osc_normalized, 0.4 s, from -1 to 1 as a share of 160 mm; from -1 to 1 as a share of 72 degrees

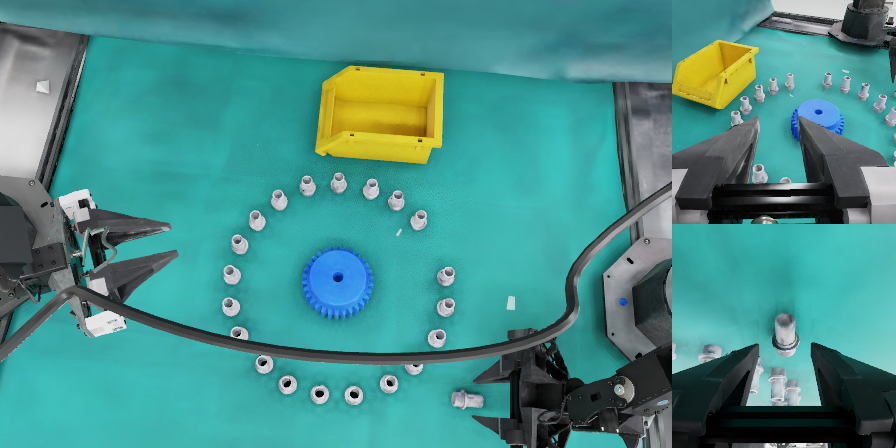R -140 -207 37, 0 49 -87, -100 0 0, 38. L -22 183 189, 43 -89 -13, -90 -44 0, 28. Camera -214 -18 801, 36 2 -93, 10 -100 1

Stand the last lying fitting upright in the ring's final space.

[-0.008, 0.005, -0.102, 0.000, 0.000, 0.000, -0.09, 0.000, 0.000, 0.000, 0.000, 0.000, 0.000, 0.19]
